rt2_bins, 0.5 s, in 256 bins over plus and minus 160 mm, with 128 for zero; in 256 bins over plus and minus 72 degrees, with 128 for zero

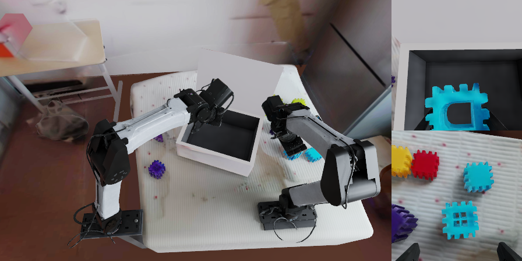R 226 -366 100, 11 -54 -84, -98 -21 1, 84. L 320 -62 177, 52 -22 -83, -39 -92 0, 50. Camera -172 22 865, 53 -3 -85, -7 -100 -1

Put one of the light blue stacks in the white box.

0 128 128 128 128 128 128 31 155 128 70 128 127 130 157
